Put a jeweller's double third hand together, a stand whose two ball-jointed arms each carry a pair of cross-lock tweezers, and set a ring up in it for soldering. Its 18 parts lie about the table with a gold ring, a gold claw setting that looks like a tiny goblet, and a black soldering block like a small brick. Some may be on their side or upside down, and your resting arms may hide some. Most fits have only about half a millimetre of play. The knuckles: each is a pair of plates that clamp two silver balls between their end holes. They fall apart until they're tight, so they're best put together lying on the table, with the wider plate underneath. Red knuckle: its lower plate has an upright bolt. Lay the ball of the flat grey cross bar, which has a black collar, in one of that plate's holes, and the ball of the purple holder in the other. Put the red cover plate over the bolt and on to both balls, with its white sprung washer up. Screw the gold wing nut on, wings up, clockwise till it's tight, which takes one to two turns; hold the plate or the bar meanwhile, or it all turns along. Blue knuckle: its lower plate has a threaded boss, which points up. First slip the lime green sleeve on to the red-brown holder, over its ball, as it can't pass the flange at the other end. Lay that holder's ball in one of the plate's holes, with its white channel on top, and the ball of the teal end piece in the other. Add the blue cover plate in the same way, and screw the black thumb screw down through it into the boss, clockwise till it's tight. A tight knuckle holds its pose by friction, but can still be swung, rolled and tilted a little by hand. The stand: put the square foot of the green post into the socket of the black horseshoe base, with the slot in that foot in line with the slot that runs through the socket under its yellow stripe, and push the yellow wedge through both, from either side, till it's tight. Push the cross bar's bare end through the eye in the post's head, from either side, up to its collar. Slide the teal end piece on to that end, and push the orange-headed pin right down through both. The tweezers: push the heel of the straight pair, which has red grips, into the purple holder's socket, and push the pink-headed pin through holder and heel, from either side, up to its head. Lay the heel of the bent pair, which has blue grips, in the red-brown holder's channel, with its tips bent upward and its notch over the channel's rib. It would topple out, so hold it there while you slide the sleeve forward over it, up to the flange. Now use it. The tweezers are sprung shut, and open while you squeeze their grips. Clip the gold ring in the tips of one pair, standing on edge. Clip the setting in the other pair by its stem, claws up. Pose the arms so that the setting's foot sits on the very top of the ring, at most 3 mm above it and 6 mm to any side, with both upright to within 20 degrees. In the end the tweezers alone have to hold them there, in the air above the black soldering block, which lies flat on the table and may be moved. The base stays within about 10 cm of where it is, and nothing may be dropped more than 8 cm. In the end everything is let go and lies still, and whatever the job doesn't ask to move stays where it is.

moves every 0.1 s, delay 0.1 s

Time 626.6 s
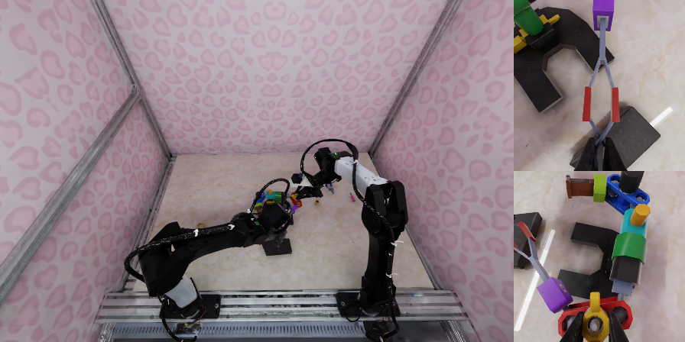C549 R540687380434574489481498598021 L519695345533585542579499439011

L509491516507502495490
L510491515506501495490
L510491514506501495490
L510491513506501495490
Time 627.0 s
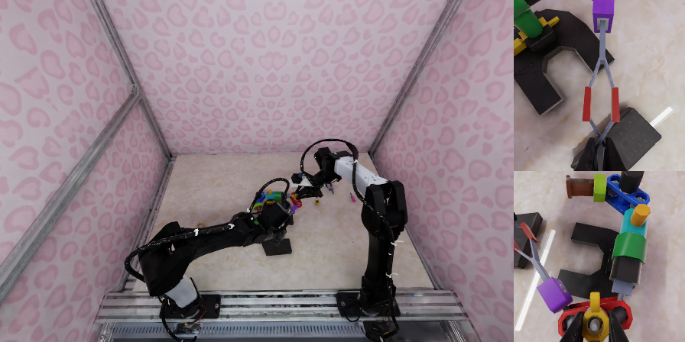C549 R540687380434574488481498598021 L519695346534584541579498438011

L509491513506501495490
L509491513506501495490
L509491513506501495490
L509491512505500495490
L508491510505500495490
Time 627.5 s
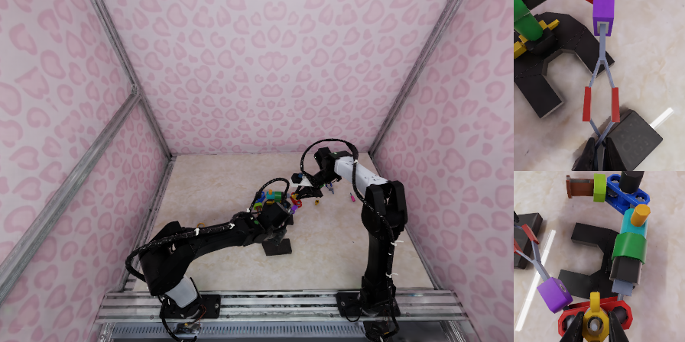C549 R540687380434574488481499598021 L519695347535584542578499438011

L508490509504500496490
L507491508504500496490
L507490508504499496490
L507491507504499496490
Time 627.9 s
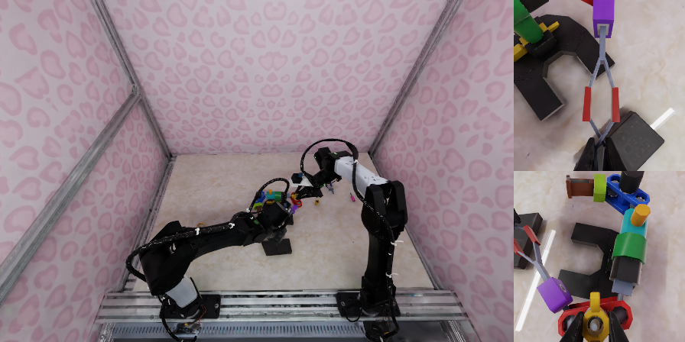C549 R540687380434574488481499598021 L519695347535584542578499437011

L507491507504499496490
L507491507503499496490
L507491506503499496490
L506491506503499496490
L506491506503499496490
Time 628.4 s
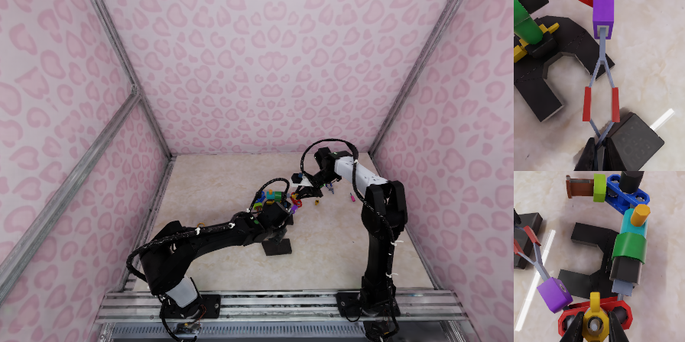C549 R540687380434574488481498598021 L520695348535583542578499437011

L505492505503499497490
L504493503502499498490
L504494503502499498490
L504494503
L503494503
L503494503
L503494503
L503494503
L503494503
L503494503
L503495503
L503495503
L503495503
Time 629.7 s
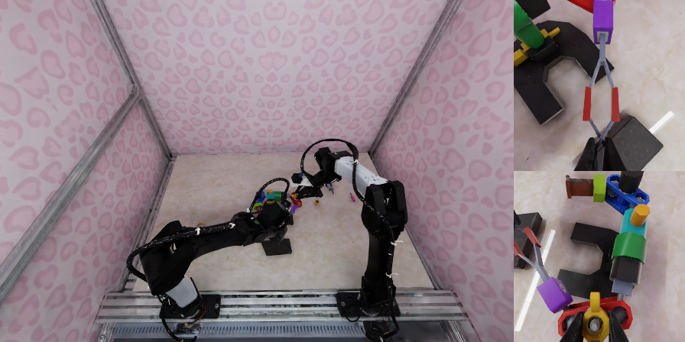C549 R540687380434574489481498598021 L520695348536582544578499438010

L503495503
L503495503
L503495503
L502495503
L502495503
L503495503
L502495503
L502496503
L502496503
L504499498501498499490
L506501495500497500490
L505502495500496500490
L505503496499495500490
L507503494499494500490
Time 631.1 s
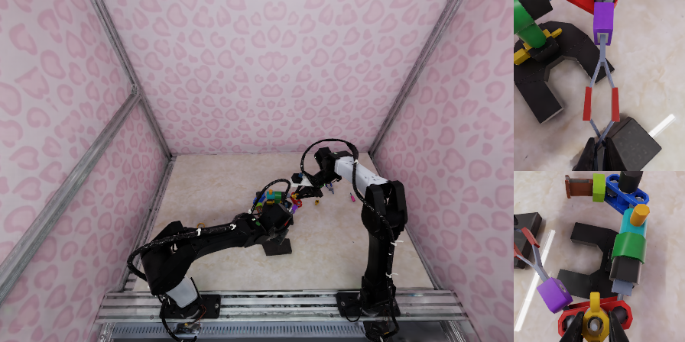C549 R540687380434574489481498598021 L521695348535582546580500440011

L508503494498493500490
L508503492498492499490
R499499498 L508502491497492499490
R499499498 L507503491497492499490
